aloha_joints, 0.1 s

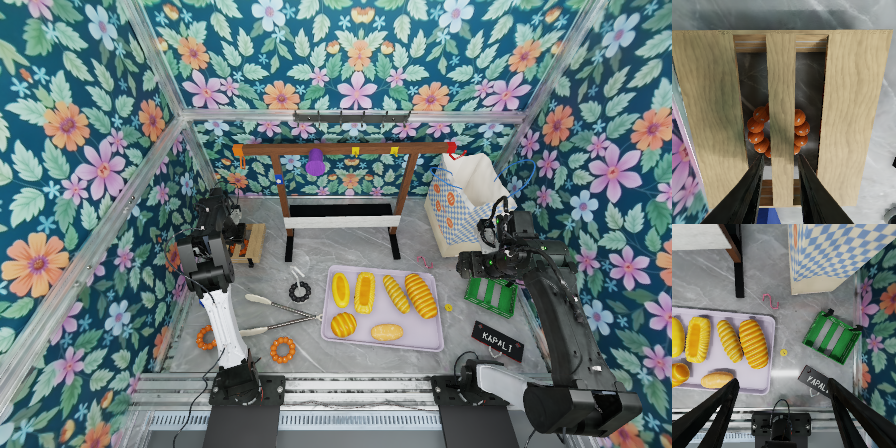R joints -3 67 77 -75 -2 -2, 251 -313 247, 41 0 -91, 0 -100 0, 93. L joints 16 130 112 -61 5 14, 463 430 56, 15 0 -99, 2 -100 1, 35. Camera -127 72 901, 63 -1 -78, 0 -100 1
[0.279, 2.268, 1.948, -1.065, 0.083, 0.240, 0.37, -0.057, 1.165, 1.345, -1.310, -0.035, -0.040, 1.00]

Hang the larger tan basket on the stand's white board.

[0.272, 2.279, 1.937, -1.019, 0.082, 0.222, 0.36, -0.057, 1.165, 1.345, -1.310, -0.035, -0.040, 1.00]
